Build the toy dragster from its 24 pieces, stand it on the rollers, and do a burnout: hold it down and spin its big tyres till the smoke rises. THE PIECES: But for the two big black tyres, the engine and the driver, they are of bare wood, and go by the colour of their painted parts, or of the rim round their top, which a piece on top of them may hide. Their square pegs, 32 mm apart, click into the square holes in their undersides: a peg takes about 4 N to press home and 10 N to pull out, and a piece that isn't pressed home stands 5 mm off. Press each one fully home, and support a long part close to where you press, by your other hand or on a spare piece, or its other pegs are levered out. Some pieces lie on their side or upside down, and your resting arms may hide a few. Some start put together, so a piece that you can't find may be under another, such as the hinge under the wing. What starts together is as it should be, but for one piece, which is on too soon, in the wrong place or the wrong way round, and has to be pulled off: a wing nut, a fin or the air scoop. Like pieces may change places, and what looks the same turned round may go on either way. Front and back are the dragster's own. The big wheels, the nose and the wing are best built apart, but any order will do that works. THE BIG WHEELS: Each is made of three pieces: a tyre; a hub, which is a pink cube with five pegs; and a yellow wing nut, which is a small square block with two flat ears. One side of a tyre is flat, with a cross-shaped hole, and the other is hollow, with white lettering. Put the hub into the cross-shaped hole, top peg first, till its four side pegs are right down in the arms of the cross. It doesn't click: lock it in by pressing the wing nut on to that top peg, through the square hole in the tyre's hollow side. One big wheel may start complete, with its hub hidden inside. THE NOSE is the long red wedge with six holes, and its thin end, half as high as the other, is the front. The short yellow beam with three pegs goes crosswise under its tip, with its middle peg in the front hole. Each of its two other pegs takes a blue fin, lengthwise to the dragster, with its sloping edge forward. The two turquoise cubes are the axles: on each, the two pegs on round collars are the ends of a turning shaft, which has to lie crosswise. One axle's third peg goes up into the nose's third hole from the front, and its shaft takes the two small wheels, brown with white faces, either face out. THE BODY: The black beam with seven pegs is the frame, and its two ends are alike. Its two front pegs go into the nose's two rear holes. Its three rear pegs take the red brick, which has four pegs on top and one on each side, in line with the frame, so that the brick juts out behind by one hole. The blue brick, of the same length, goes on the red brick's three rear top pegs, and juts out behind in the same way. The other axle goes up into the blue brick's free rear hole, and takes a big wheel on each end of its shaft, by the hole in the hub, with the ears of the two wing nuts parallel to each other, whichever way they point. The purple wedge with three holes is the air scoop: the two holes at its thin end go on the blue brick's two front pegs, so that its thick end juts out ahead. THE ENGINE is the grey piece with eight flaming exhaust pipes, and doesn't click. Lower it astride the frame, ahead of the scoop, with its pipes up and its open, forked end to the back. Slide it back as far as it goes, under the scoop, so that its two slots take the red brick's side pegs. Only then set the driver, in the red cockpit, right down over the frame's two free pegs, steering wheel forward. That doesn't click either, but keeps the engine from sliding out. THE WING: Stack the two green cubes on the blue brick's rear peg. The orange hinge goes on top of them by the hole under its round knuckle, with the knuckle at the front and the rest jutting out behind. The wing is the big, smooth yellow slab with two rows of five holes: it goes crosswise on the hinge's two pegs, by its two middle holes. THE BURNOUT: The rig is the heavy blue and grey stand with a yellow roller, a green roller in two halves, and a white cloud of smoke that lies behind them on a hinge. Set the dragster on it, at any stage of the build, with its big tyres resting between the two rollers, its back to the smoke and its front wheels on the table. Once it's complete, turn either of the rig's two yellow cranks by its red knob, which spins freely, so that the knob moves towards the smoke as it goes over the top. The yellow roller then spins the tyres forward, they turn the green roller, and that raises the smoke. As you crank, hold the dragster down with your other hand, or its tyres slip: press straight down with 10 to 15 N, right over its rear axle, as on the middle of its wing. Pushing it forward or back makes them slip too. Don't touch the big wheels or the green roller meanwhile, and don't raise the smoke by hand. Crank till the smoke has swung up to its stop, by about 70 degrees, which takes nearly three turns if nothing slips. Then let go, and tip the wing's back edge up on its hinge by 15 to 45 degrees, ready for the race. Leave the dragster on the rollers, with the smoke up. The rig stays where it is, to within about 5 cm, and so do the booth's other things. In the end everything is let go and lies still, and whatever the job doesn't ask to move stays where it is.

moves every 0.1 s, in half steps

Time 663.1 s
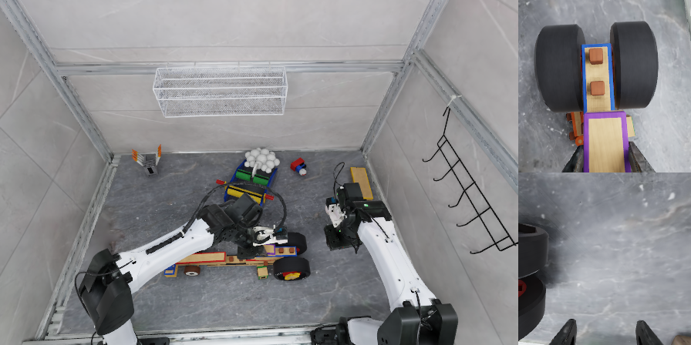C552 R562695331498599514598499520045 L509694323554584501501500400031

L502500510
L504500510
L503500512
L503500512
L503500512
L503500512
L503500512
L503500512
L503500512
L504502510
L502504508
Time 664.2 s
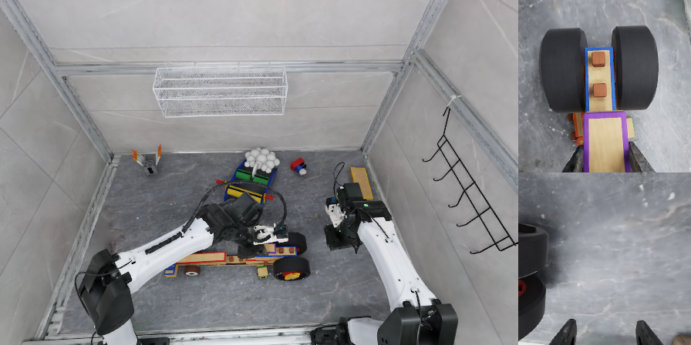C552 R562695331498599514598499520045 L509692324555584501502500400031

L500508506
L500510506
L500510506
L500514506
L502518508500500500490
L502516508
L502516508
L502518508
L502516506
L502516506
L502518506
L502518506
L502516506
L500518506
L500518506
L500518506
L500518506
L500518506
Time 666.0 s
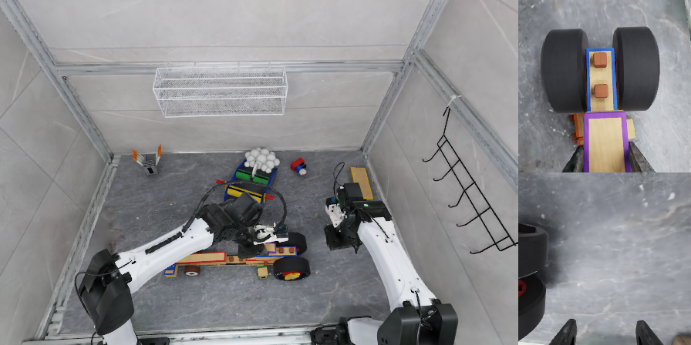C552 R562695331498599514598499520045 L509693324555584502503500400031

L500516506
L502514504
L502510502
L502506500
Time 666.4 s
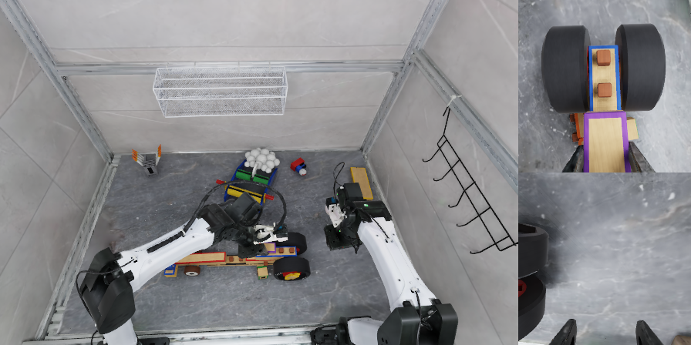C552 R562695331498599514598499520045 L509694325555584502503500400031

L500504498
L500506498
L500506498
L500506498
L500504500
L500504498
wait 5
L502502498
L502502496
L502504496
L502506496
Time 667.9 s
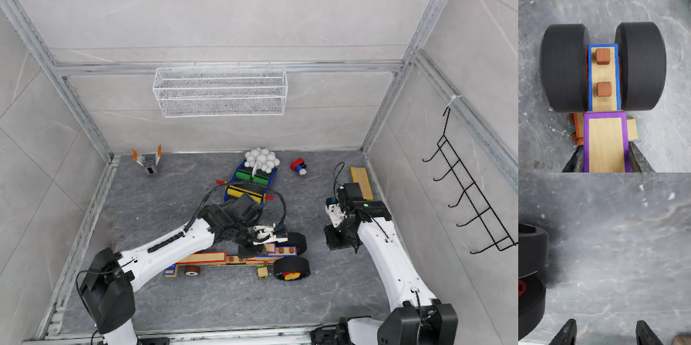C552 R562695331498599514598499520045 L509695325555584502503500400031

L502508498
L502510498
L500512496500500502490
L498516496498500504490
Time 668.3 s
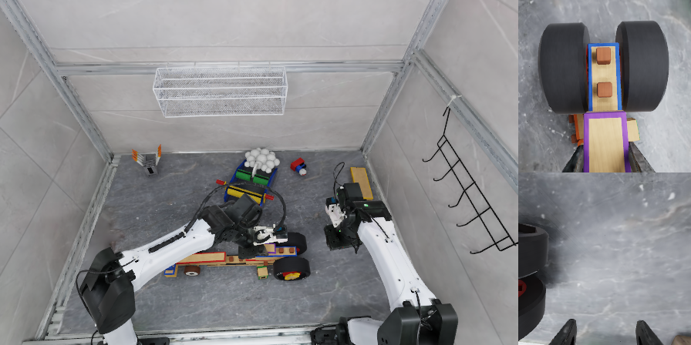C552 R562695331498599514598499520045 L509695325555583502503500400031

L492526492496500508490
L484538489493498512490
L481544487491498516490
L479544487491498518490
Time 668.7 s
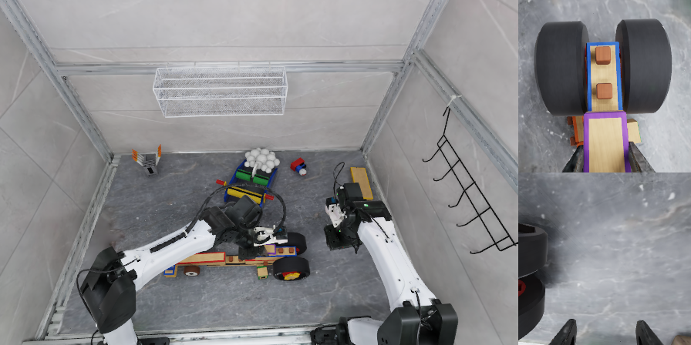C552 R562695331498599514598499520045 L510697325555583502503500400031

L465558480487496525490
L453576476482496533490
L441592469480496541490
L428608461476494547490
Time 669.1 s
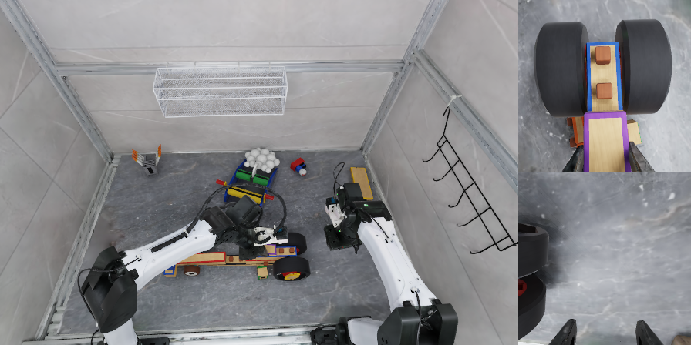C552 R562695331498599514598499520045 L510697325555583501502500400031

L416620454472494555490
L414620454472494555490
L416618454474494555490
L416618454474494555490
L416616456474494555490
L416614458474494553490
L416614456474494553490
L418616456474494555490
L418614454474494553490
L418614456474494553490
L416616456474494555490
L418614456474494553490
L418614456474494553490
L416616456474494555490
L500500500500500500490
hold
L494510498
L494510496
L480530489493498514490
L469552485489498522490
L457570478485496529490
L443590471480494537490
L430608465476494545490
L416624456472494555490
L418622458474494553490
L418620456474494553490
L420618458474494551490
L422616458474494551490
L422616458474494551490
L422616458474494551490
L422616458474494551490
L422616458474494551490
L422616458474494551490
L422616458474494551490
L422616458474494551490
L422616458474494551490
L422616458474494551490
L500500500500500500490
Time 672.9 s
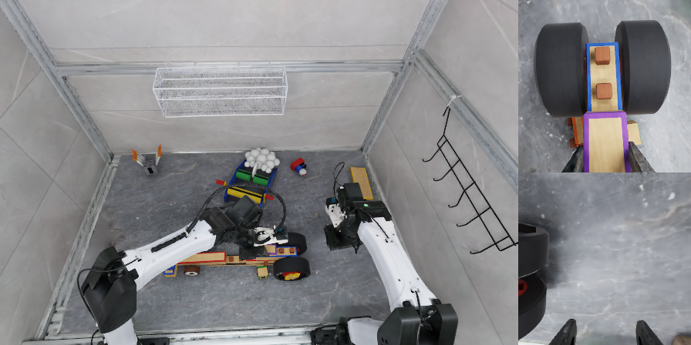C552 R562695331498599514598499520045 L510697325556583501502500400031

hold
L494510498
L494512498
L500500500500500500490
L506488502502500496490
L510482502504500494490
L514474505504500490490
L514474505504502490490
L514474505506502490490
L514474505506502490490
L514474505504502490490
L514474505504500490490
L514474505504500490490
L514474505504500490490
L514474505506502490490
L514474505506502490490
L512476505506502490490
L512476505504502490490
L512476505504500490490
L514476505504500490490
L512476505506502492490
L512476505506502492490
L510482502504500494490
L506488502502500496490
L504494502502500498490
L500498500500500500490
L498504498500500502490
L496508498498498504490
L494510498
L494510496498498504522
L494510496498500504522
L494510496498498504519
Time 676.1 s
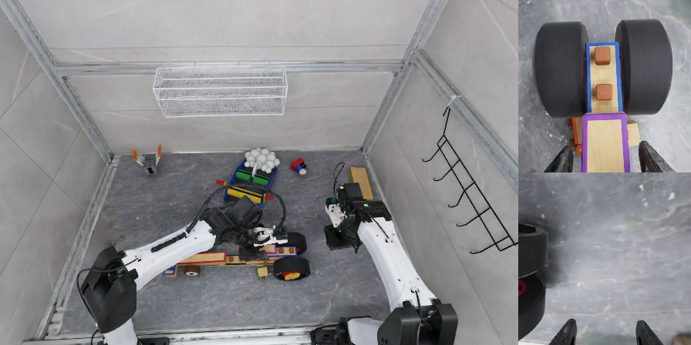C552 R562695331498599514598499520045 L510698325556583501502500400051

L496508498
L496508498
L494508496
L494508496
L494508496
L494508496
L494508496
L494506498
L494506498
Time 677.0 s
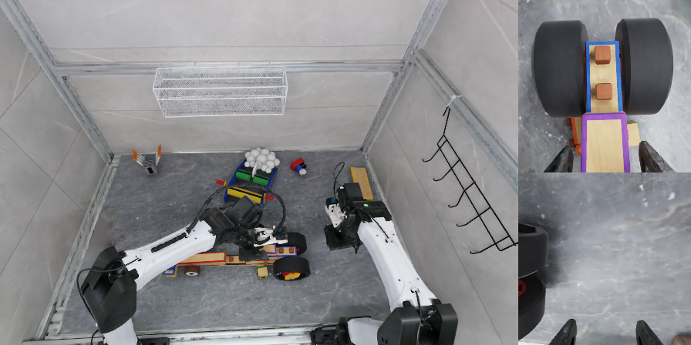C552 R562695331498599514598499520045 L510698325556583501503500400051

L496504498
L496504498
L496504500
L494504500
L494504500
L494504500
L496504500
L496504500
L496504498
L486524499500498506500
L466562500504494510500
L456576502503492512500
L466548508508494508500
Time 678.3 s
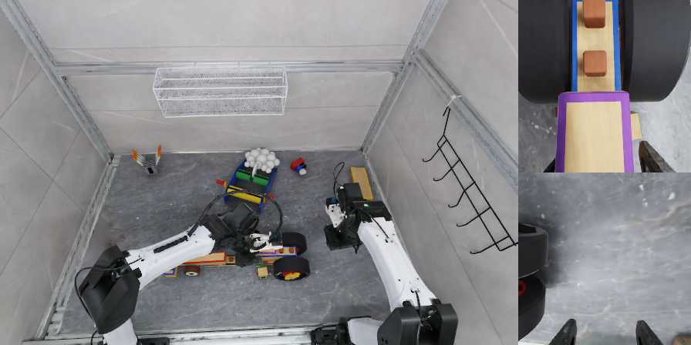C552 R562695331498599514598499520045 L506706324553585501504499400051

L482520509506496504500
L490514508504498504500
L490514508504498506500
L490514508504498506500
L490514508504498506500
L490514508504498506500
L490514508504498506500
L490514508504498506500
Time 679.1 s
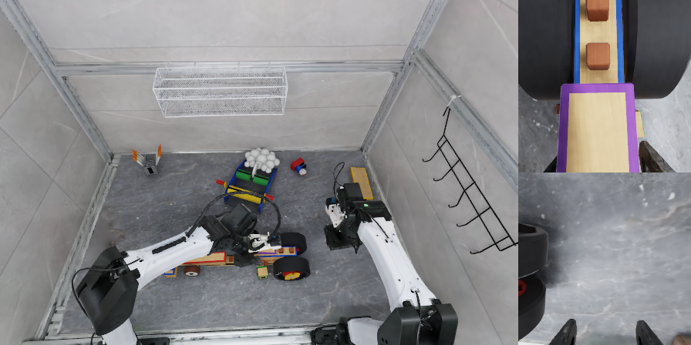C552 R562695331498599514598499520045 L506706324553584502505500400051

L490514506504498506500
L490514506502498506500
L490514506502498506500
L490514504
L490514504
L490512504
L490514504
L490514504
L490512504
L490512504
L490512504
R494500500504492506500 L490514504
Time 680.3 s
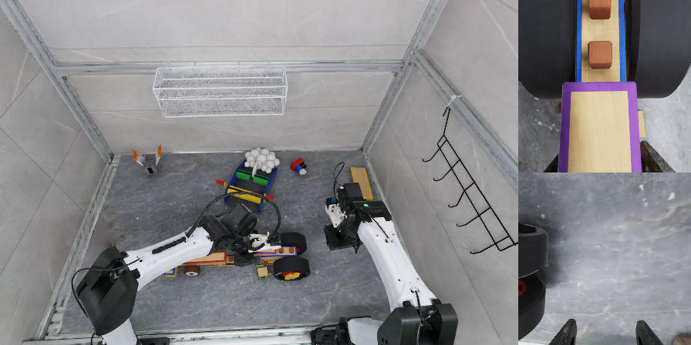C552 R562695331498599514598499521045 L505707324553585503505501400051

R488500499508486510500 L492512504
R484500499511480513500 L496508502
R480498497515476517500 L502496502
R480496499523472519500 L504496500
